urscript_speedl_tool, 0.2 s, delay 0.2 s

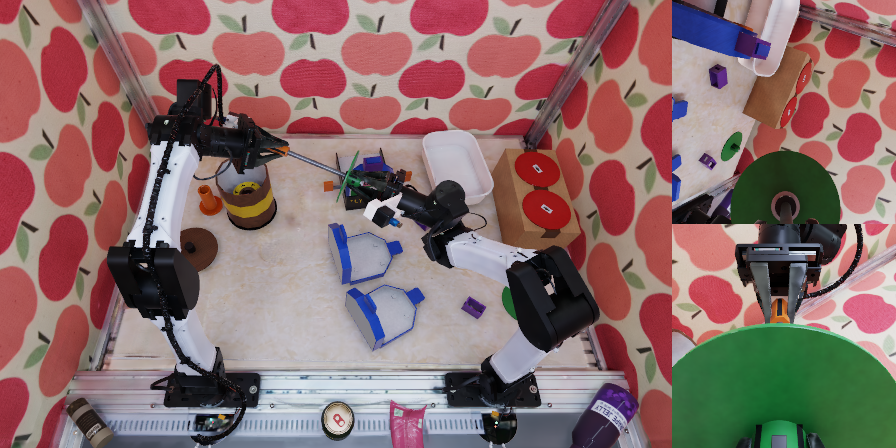R 48 660 497, -92 -17 35, 32 -86 41, 26. L -107 633 559, 85 44 29, 31 -86 40, 20. Camera 963, 1 86 51, 100 -1 0

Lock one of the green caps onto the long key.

speedl(in_tool([-0.001, 0.002, 0.000, -0.03, 0.01, 1.09]), a=5) # right
rq_move(255) # right
speedl(in_tool([0.000, 0.002, 0.000, 0.00, 0.00, 0.00]), a=5) # left
rq_move(255) # left
